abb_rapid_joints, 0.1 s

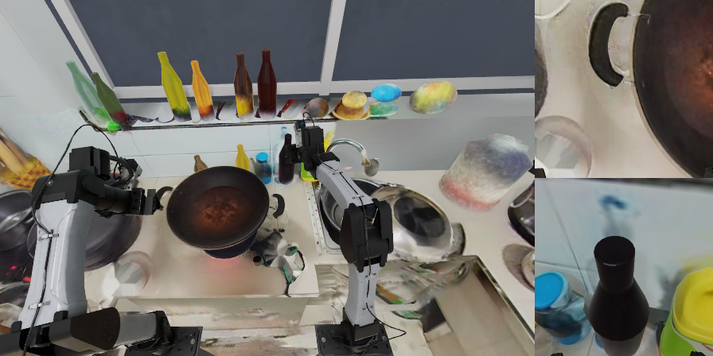R joints 12 114 104 -18 0 0, 579 -152 257, 86 19 -47, 21 -98 0, 73. L joints 13 78 99 -83 7 10, 281 324 306, 49 -1 -87, 1 -100 2, 92. Camera -104 -49 812, 69 1 -72, -1 -100 -3
T_ROB_R: MoveAbsJ [12.4,114.1,104.0,-18.0,0.0,0.2], vmax, fine, tool0;
T_ROB_R: g_MoveTo 72.7;
T_ROB_L: MoveAbsJ [13.0,77.7,99.1,-83.1,6.8,10.2], vmax, fine, tool0;
T_ROB_L: g_MoveTo 92.2;

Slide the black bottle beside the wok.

T_ROB_R: MoveAbsJ [12.7,114.6,105.3,-17.4,0.0,0.1], vmax, fine, tool0;
T_ROB_R: g_MoveTo 72.4;
